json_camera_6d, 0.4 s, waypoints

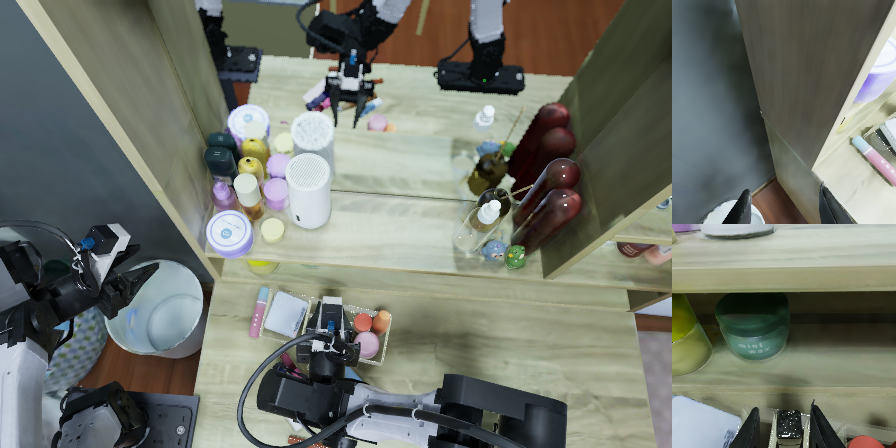R -11 146 828, 4 -74 67, 100 7 1, 31. L -308 56 766, 59 -39 71, 73 64 -26, 41. Camera 896, 1 -40 -92
{"right": {"position": [-0.011, 0.146, 0.828], "rotation": [0.054, -0.671, -0.739, 0.998, 0.067, 0.012], "gripper": 0.031}, "left": {"position": [-0.308, 0.056, 0.766], "rotation": [0.350, -0.668, -0.656, 0.728, 0.635, -0.258], "gripper": 0.041}}

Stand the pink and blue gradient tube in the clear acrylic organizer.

{"right": {"position": [-0.052, 0.125, 0.773], "rotation": [-0.296, -0.681, -0.669, 0.955, -0.220, -0.198], "gripper": 0.031}, "left": {"position": [-0.306, 0.069, 0.780], "rotation": [0.338, -0.667, -0.664, 0.716, 0.640, -0.279], "gripper": 0.040}}
